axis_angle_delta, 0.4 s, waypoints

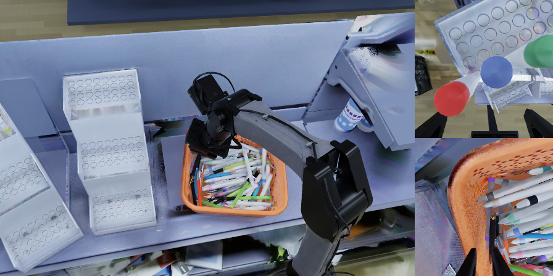R 349 -134 110, 19 20 -96, -41 -87 -26, 19. L 270 357 302, 43 -1 -90, -1 -100 1, 92. Camera -75 7 893, 49 -18 -85, -20 -97 9

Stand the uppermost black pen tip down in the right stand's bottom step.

right position: -0.5 -0.2 -4.3; rotation: -0.39 0.92 0.00 6.8; gripper: 1.8
